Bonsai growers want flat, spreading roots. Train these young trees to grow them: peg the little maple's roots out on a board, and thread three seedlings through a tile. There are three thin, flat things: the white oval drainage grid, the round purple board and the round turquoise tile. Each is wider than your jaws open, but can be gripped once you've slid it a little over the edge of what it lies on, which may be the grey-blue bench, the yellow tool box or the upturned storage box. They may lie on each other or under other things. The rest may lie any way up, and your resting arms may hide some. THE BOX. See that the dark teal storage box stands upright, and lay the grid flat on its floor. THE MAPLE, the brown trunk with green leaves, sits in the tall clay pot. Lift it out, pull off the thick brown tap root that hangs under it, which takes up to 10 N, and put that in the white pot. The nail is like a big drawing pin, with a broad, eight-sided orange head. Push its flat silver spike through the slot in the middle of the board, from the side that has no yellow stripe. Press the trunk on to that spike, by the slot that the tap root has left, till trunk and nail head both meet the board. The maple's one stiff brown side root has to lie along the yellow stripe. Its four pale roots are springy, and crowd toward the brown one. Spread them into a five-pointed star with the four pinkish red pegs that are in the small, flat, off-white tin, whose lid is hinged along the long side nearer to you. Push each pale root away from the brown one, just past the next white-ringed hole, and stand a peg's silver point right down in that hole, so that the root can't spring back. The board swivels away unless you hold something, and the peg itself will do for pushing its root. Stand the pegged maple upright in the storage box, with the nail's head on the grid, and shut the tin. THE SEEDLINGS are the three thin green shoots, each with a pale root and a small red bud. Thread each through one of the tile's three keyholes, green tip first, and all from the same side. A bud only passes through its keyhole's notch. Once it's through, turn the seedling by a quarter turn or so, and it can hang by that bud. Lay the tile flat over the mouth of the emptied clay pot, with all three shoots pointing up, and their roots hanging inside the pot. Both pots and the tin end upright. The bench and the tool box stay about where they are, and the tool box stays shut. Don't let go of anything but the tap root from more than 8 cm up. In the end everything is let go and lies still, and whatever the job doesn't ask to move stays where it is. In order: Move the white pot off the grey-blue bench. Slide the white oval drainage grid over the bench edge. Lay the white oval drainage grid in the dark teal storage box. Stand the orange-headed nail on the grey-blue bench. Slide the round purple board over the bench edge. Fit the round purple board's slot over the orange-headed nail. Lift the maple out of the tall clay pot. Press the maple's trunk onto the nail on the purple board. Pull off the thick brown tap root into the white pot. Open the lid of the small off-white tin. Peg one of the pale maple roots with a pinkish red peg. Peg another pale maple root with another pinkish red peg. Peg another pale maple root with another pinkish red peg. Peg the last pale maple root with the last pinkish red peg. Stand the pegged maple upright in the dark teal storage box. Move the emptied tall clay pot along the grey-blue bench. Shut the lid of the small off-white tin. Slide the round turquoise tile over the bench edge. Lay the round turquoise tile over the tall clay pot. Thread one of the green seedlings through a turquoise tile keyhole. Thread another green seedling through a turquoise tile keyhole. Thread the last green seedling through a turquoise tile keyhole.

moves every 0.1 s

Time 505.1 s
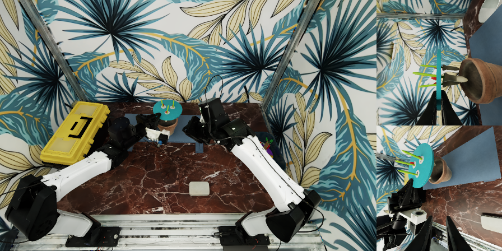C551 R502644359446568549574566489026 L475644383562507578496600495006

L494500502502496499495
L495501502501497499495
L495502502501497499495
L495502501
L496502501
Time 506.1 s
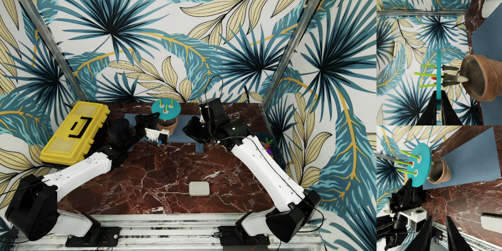C551 R502644359446568549574566489026 L474644383559505580496600497006

hold
L499507501
L497513503
L497521503
L499525504499500499495
L503526502
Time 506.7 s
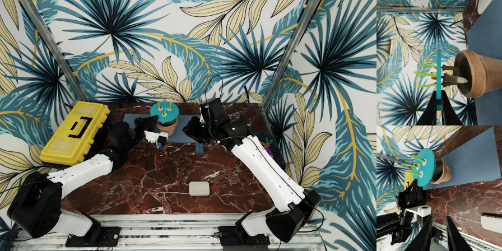C551 R502644359446568549574566489026 L472651384558506581496600495006

L504521501
L504514501
L503505500
L503503500
L503504500
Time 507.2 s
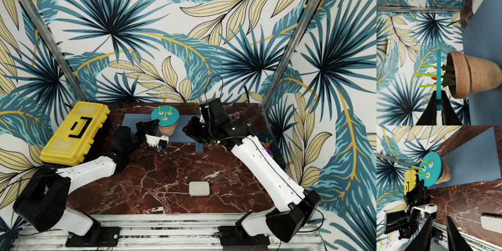C551 R502644359446568549574566489026 L472656384558505582497600496006

L503508500
L503512500
L503512500
L503511500
L503507500
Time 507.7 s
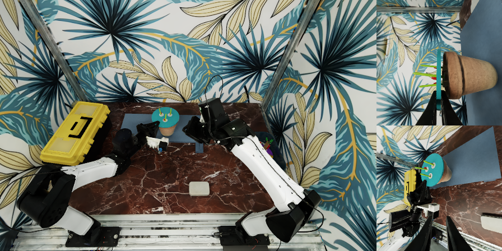C551 R502644359446568549574566489026 L472660384558505582497600496006

L503505500
L503502500
L503502500
L503503500
L503504500
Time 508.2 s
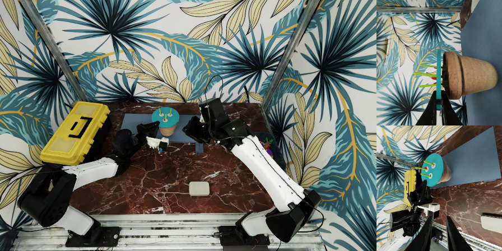C551 R502644359446568549574566489026 L472660384558504582497600497006

L503503500
L503502500
L502500499
L502500499
L502499499
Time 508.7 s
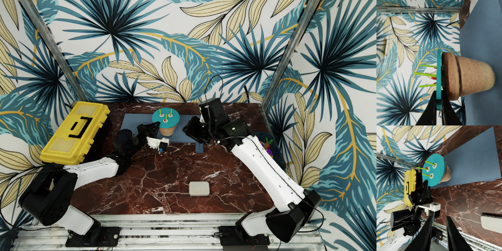C551 R502644359446568549574566489026 L472661384558505581497600496006

hold
hold
L500499500500500500514
L500499500500500500511
L500500500500500500509
hold
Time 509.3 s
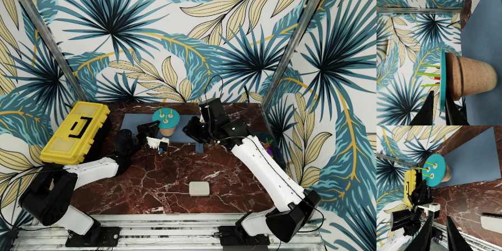C551 R502644359446569549574566489026 L472660384558504581498600497016

L500502500
L500502500
L498502497
L496502493
L494502490
L492502486
L488499481
L486496479
L486496479
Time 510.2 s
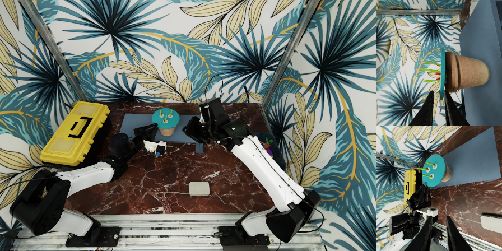C551 R502644359446569549574566489026 L470659379559503581498600498016

L489499486
L490505490497500502500
L490512491495500503500
L490514490494500503500
L490511490495500503500
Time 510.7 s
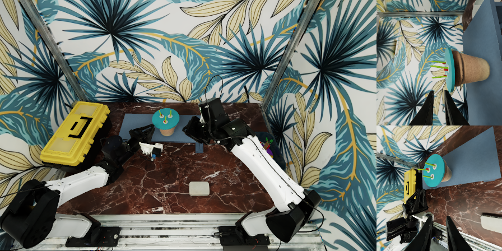C551 R502644359446569549574566489026 L467655375559501580499600500016

L491510490495500503500
L490511491495499503500
L490512491495499503500
L492513493495499503500
L494514496495499503500
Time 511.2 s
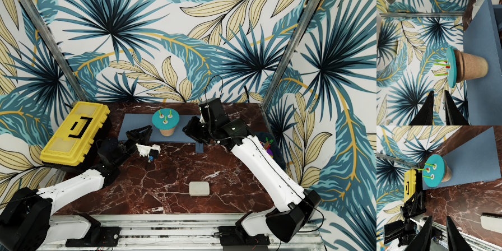C551 R502644359446569549574566489026 L465654372559501580499600500016

L496514498495499503500
L496514498495499503500
L496514498496499502500
L496513498496499502500
L496511498497499502500
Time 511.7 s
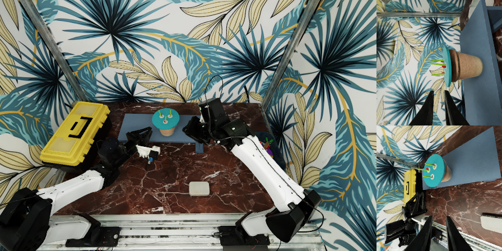C551 R502644359446569549574566489026 L465657372559504580498600497016

L497505499
L498502500
hold
hold
hold
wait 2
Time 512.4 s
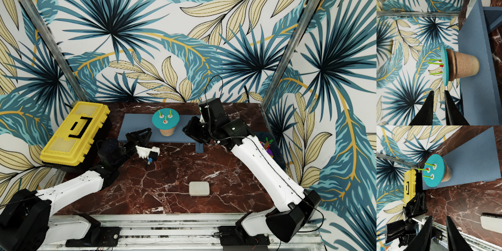C551 R502644359446569549574566489026 L464658372559505581497600496016

R504495496500500500540 L495500495500500500540
R508490493500500500540 L491500489500500500540
R508489493501500500540 L492499489500500500540
R510484492502500501527 L494496489501501500536
R509479492503500502517 L495498490500501500526
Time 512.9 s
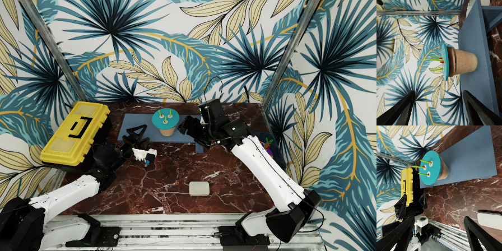C551 R503646357448572546576564488089 L461657369558504581498600496086

R510475492504501503500 L495502490499502501509
R510474493504501503500 L496501490
R510475493504501503500 L497500491
R510477494504501502500 L498501491
R511478494504501502500 L498502491
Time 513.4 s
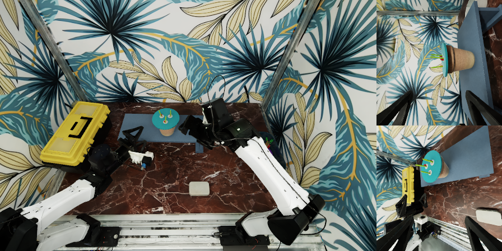C551 R505642355447571546576564488090 L458657365558505581497600496090

R510479495504501502500 L499502492
R509480497504501503500 L500502495
R507482498504501503500 L501502497
R506483499504501503500 L502501498
R505483499504501503500 L502501498
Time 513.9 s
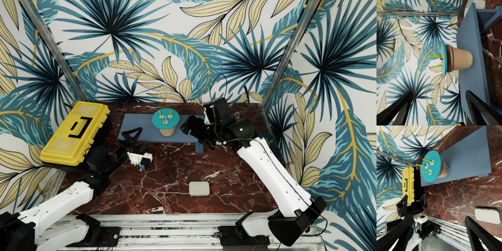C551 R506641354447571546576564488090 L457657364558505581497600496090

R505483499504501503500 L502501498
R504485499504501502500 L502500498
R503490499 L502500498
R501496500
hold
